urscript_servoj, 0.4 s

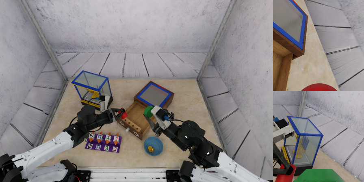R joints 57 35 46 -12 14 -16, 181 -100 368, 73 68 -1, 66 -70 28, 48. L joints -37 62 36 14 19 -53, 262 35 243, 53 -82 -20, -36 -44 82, 35. Camera -141 -46 879, 65 0 -76, 0 -100 0
servoj([0.9968, 0.6101, 0.8008, -0.2053, 0.2398, -0.2770]) # right
rq_move(123) # right
servoj([-0.6382, 1.0815, 0.6265, 0.2453, 0.3374, -0.9287]) # left
rq_move(157) # left

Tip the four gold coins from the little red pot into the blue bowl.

servoj([0.9403, 1.0255, 0.4649, 0.6582, 0.0211, -0.9129]) # right
rq_move(246) # right
servoj([-0.1920, 1.0450, 0.6126, 0.4194, 0.8988, -1.4934]) # left
rq_move(255) # left
